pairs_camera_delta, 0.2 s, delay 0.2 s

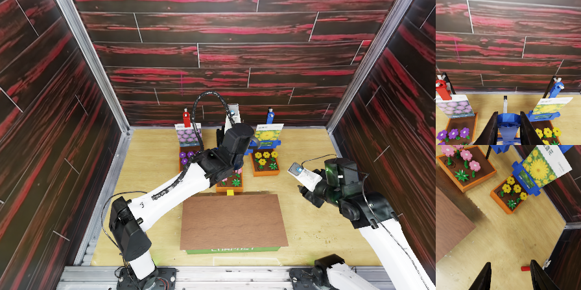R 289 123 727, -18 -7 98, 61 -79 5, 44. L 52 -71 737, 5 -63 78, 100 0 -7, 26. Camera 914, 0 -63 -78

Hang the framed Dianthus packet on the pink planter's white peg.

R: position x=+48 y=-2 z=+30 rotation rx=-5.2 ry=+8.1 rz=+19.9 grip=+1 | L: position x=+3 y=+22 z=+48 rotation rx=+0.1 ry=-1.3 rz=-0.1 grip=-11
